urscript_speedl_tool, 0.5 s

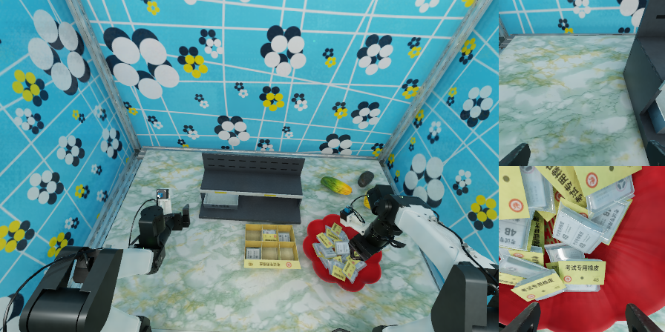R 372 711 297, -2 100 -2, 86 3 51, 69. L -244 715 448, 1 40 92, 100 -1 -1, 93. Camera 797, 2 74 67, 100 -3 0

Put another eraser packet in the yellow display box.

speedl(in_tool([-0.004, 0.000, 0.060, -0.02, 0.10, 0.01]), a=5) # right
rq_move(64) # right
speedl(in_tool([0.000, 0.000, 0.000, 0.00, 0.00, 0.00]), a=5) # left
rq_move(0) # left
